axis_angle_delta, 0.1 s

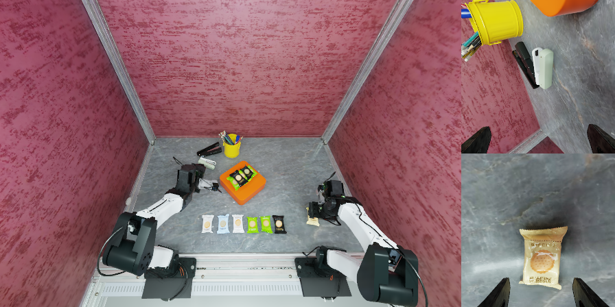R 207 -334 55, 24 -4 -97, -17 -99 0, 59. L 383 215 127, 82 -15 -55, -50 27 -82, 91. Camera -131 74 893, 64 -1 -77, -1 -100 1

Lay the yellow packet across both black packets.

right position: 0.0 0.0 -0.1; rotation: 0.07 0.99 -0.12 0.4; gripper: 5.9
left position: 0.0 0.0 0.0; rotation: 0.60 0.34 -0.73 0.1; gripper: 9.2
